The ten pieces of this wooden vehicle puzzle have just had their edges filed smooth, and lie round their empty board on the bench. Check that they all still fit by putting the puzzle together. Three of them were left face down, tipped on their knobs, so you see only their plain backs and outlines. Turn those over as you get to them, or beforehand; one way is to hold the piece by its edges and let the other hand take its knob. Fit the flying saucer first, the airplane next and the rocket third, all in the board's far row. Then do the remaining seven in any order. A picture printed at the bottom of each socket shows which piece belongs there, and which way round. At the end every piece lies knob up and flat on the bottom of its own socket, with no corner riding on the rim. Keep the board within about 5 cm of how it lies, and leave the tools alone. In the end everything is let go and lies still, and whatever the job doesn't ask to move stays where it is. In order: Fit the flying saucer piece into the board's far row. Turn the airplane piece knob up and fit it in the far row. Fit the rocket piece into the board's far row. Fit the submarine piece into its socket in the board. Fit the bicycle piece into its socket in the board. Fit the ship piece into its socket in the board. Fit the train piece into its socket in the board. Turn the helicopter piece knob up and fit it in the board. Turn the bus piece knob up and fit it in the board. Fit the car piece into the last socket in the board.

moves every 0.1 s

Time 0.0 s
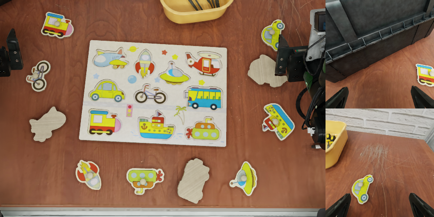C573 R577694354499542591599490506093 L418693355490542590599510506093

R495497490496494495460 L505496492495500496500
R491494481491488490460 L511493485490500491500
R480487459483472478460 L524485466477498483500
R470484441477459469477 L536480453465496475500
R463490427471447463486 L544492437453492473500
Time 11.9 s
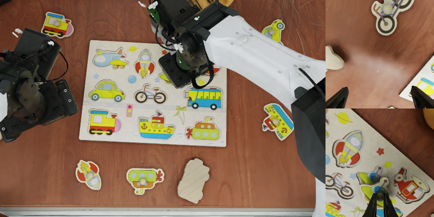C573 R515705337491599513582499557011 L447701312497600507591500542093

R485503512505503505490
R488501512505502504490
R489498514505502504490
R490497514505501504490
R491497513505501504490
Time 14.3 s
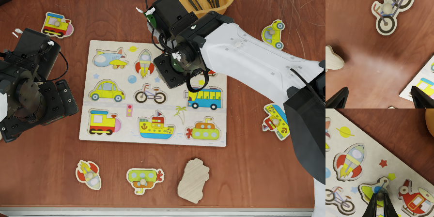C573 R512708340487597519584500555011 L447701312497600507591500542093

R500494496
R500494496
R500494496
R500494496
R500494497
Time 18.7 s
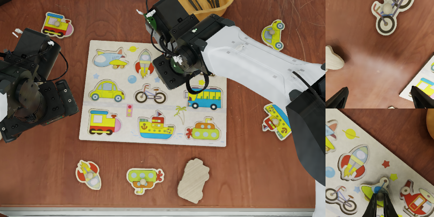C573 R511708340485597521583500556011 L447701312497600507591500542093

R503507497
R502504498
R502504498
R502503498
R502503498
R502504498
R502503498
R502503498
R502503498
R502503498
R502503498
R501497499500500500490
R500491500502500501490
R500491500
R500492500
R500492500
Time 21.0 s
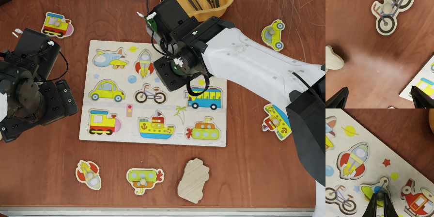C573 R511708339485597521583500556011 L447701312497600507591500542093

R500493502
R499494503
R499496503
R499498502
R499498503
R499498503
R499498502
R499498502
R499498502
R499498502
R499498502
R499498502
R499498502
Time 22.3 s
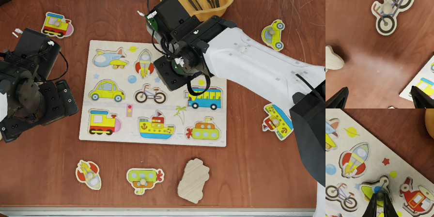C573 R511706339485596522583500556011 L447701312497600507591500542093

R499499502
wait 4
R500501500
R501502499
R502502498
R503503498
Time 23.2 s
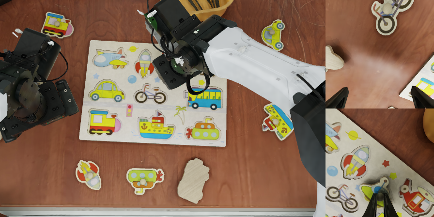C573 R511706340484596523583500556011 L447701312497600507591500542093

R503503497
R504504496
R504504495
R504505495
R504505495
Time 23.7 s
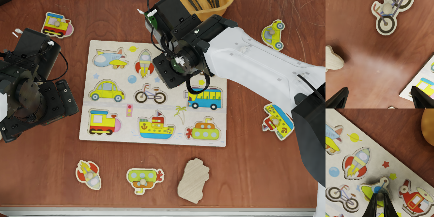C573 R511705340484596524583500556011 L447701312497600507591500542093

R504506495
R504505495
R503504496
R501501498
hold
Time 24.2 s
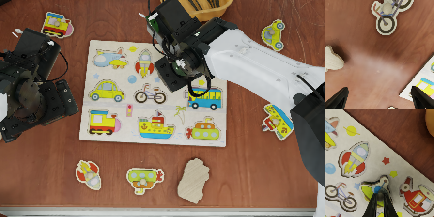C573 R512707339485596522582500557011 L447701312497600507591500542093

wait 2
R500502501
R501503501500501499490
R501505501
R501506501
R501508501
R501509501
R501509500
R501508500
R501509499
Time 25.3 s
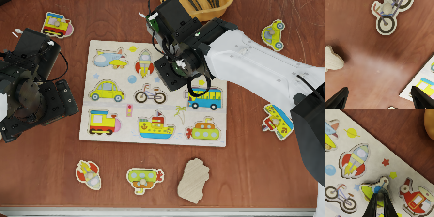C573 R511707339484596523582500557011 L447701312497600507591500542093

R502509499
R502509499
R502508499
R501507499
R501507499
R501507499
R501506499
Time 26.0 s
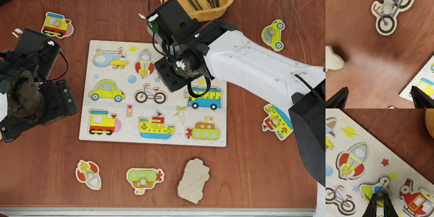C573 R512708339485596523583499556011 L447701312497600507591500542093

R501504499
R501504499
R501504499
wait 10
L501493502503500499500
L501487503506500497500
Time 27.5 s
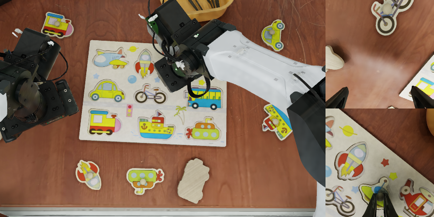C573 R512708339485596523583499556011 L447701312497600507591500542093

L502482505508500496500
L502480505509501496500
L494487502504505498494
L485492500499509500494
L462501497493521501500
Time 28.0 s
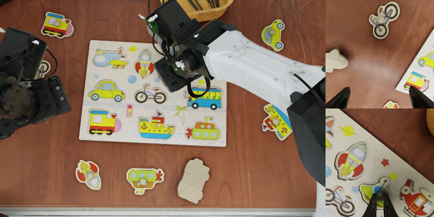C573 R512708339485596523583499556011 L445695313501599515593493537088

L443506495490532502500
R500502498 L438515494490539500500
R499503498 L445522492490544497500
R500503498 L468522494493537496500
R501503499 L485519496496528496500
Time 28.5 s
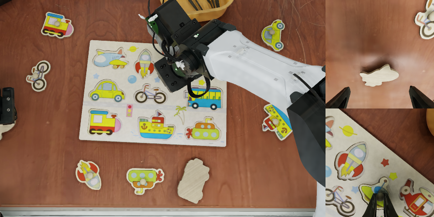C573 R512708339485596523583499556011 L422700311503600502600497507088

R501503499 L499511500500518497500
R501503499 L502508500500510497500
R501503499 L502507500499505497500
R501503499 L501507499499503498500
R500503498 L501506499
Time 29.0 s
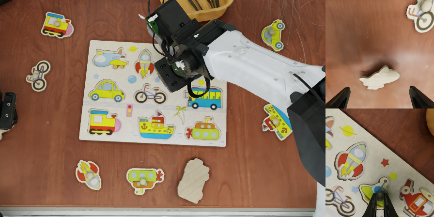C573 R512708339485596523583499556011 L422701311505600502600496494088

R500503499 L501506499
R501503499 L501505499
R501503499 L500504499
R501503499
R501503499
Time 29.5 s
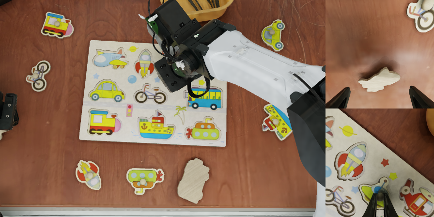C573 R512708339485596523583499556011 L422703311506600502600494493088

R501503499
R501503499
R500503499
R500503498500500499520 L500506499
R501503499500500499520 L500512499
R501502499500500500516 L500516500
R500503496 L500517502500499501500
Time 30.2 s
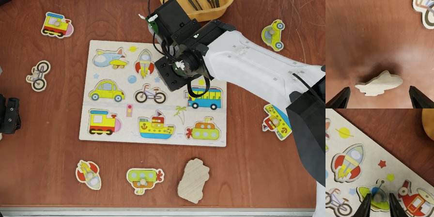C573 R512709340486596525583497555029 L422707310506600500600494494088

R498489498501499502500 L499510504
R496475500504499505500 L499505505
R495463502507499507500 L499500505
R494450503509499509500 L499500503
R498448502508499508500
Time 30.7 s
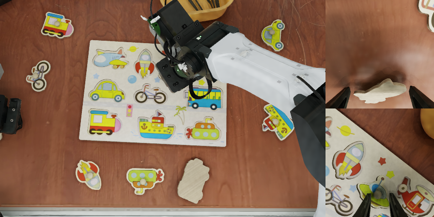C573 R513708340486596525583498555029 L422709311506600501600494493088

R501447503508499507500
R523452496506499505500
R544457487503499502500
R565463481501499500500
R572466481501498500500
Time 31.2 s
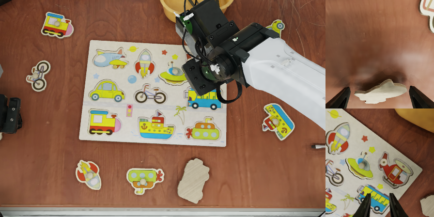C573 R528700334486596525585499553029 L422709311506600501600494494088

R571475479501496500500
R569484478501495500500
R552487482502493501500
R537487488503493502500
R515482497505492503500
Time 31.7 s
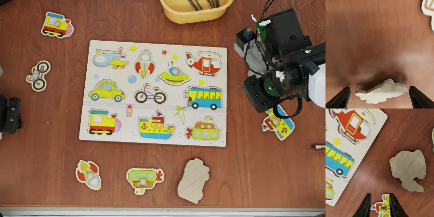C573 R554701325490598518586500551029 L422709311505600501600495495088

R503480502506493504500
R496478505507494504500
R496478505507496503500
R497478506507497503500
R497478506508497503500
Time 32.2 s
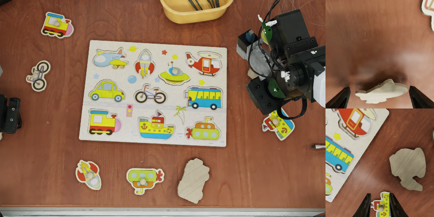C573 R554700325488598518584500555029 L422709311505600501600495495088

R497480506507498503500
R498486505505499502500
R499493504
R499496503
R500497503
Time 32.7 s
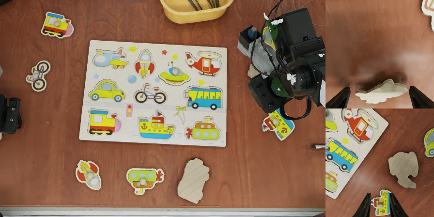C573 R554697325486597522583499556029 L422709311505600501600495495088

R500498503
hold
hold
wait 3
L500500500500500500460
L500499500500500500460
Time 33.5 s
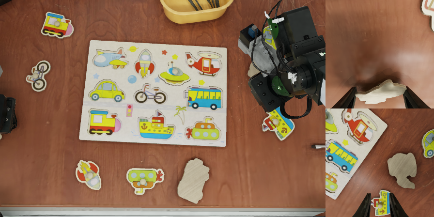C573 R554696326486596523583499556029 L422709311505600501600495495068

L500500500500500500460
L500499500500500500460
L501500500500500500460
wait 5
L499486506508500501490
L498473512515500502490
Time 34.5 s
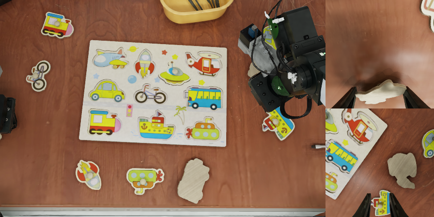C573 R554696326486596523583499556029 L422707311505600503600495495068

R497496500501501502500 L498460515521500503490
R495493500501503505500 L497455516523500503490
R481482501504511518500 L502465511517500500490
R468472502507519531500 L507476507511499497490
R454465502507524547500 L527476508514498486490
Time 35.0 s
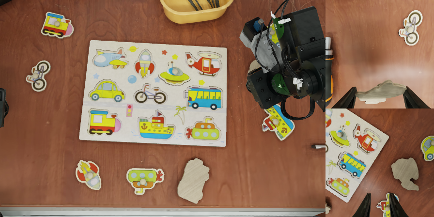C573 R548691327472591530587511547029 L422695315503597526600498495068

R445467499503526557500 L545468512521497477490
R436468500496521564500 L564460517527499465490
R431465503492516569500 L574457520529500458490
R425460505486506570500 L579459523526505452490
R422455504483497571500 L583458525524509448490
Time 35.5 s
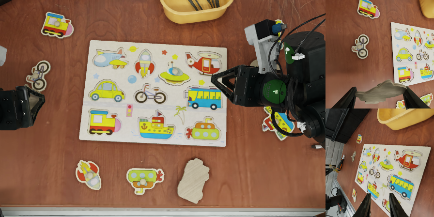C573 R528684327426556538565573520029 L445685317539578549591460490068

R419454503478485566500 L585456527521516447490
R419454498476475562500 L587453527520521446490
R424456494481473550500 L586451527517528448490
R429457492486473540500 L585449524516532451490
R445458491494479529500 L570448520516530460490
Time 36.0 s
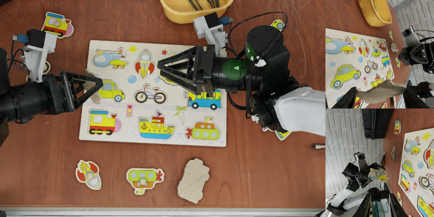C573 R501679330402513511513599499029 L475683324584540538551418473068

R465463491500487519500 L557449514517528467490
R486472491503494511500 L536453509517520476490
R494485494502497506500 L518453507518511484490
R497495496501499503500 L508459505517506490490
R497498496 L505470503514504494490
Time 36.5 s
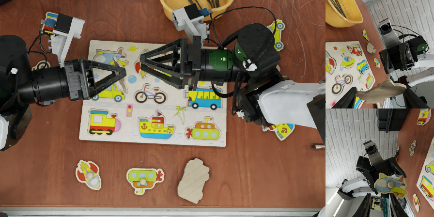C573 R495671329400501504501600500029 L486676327595518525526411462068

R497500496 L504476503511504496490
R497500496 L503479503510503496490
R498501496 L503482503509503497490
R499503497 L501489501506501498490
R500504499 L500494501503501499490
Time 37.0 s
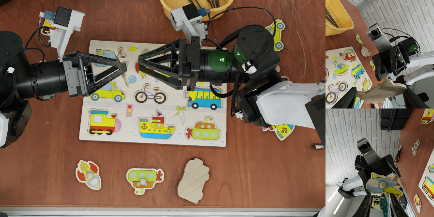C573 R495670328400499503500600502029 L487671327597512523522414454068

R500504499 L500498500
R500504499
R501503499
R501502499
hold
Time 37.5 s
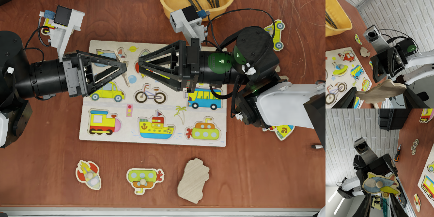C573 R495671327400500503500600501029 L487671327597511523521414453068

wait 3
R493499502501497500500
R485498504501495500500
R482498504502495500500
R483497503502496500500
R487497501
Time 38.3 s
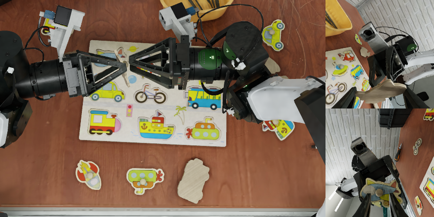C573 R490671328400500500500600501029 L487671327597511523521414453068

R489498501
R491498502
R494498503
R497498504
R497498505
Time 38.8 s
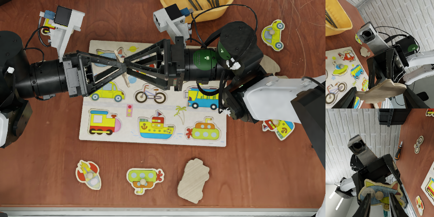C573 R488671327400500498500600500029 L487671327597512523521414453068

R497498505
R497498504
R498498502
hold
hold
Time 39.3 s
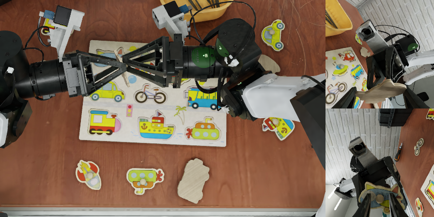C573 R488671328400500498500600502029 L487671327597512523521414453068

hold
hold
R500499499500500501471
R500499500500500501471
R500499499500500501489
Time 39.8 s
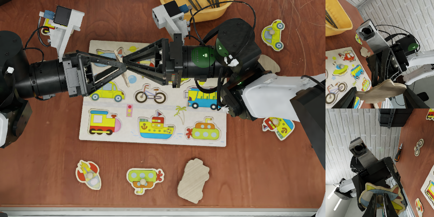C573 R488671328400500499500600502011 L487671327597512523521414453068

R500499499500500500490
R500499499500500500490
R500499499500500500490
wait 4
L500500501500500500522
L500500501500500500522
L500500500500500500520
R502500501
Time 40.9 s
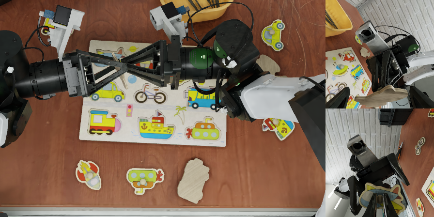C573 R487671327400500498500600502011 L487670327597512523521414453089

R503500503
R503500503
R503500502 L496500499
R502500501 L493500498
R502500501 L485499496
L477498493
R499505507499506495490 L478504483506501507460
R496509514499513489490 L484512472510503513460
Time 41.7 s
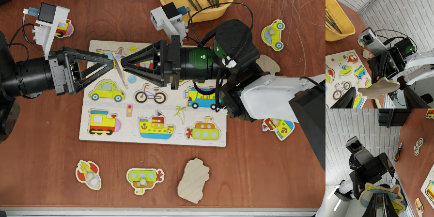C573 R487672328400502500502600501011 L482668327596512526525418448061

R491520526501523472490 L488527453521510528460
R487528536503529457490 L485542442528515540480
R484537540507527442490 L483554436531524549489
R490550541509523431490 L482559433533532554500
R502567536509516422490 L481564430532544556500
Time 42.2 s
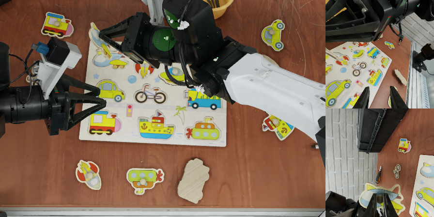C573 R477671343415542533546589505011 L478676311588544520539459418031

R510583530508509415490 L478565427531553556500
R517592521506501412490 L474563429527561552500
R525588513505495413490 L472559432523566548500
R529574499502493430490 L472554446515558538500
R530561489500493446490 L474548457510549530500
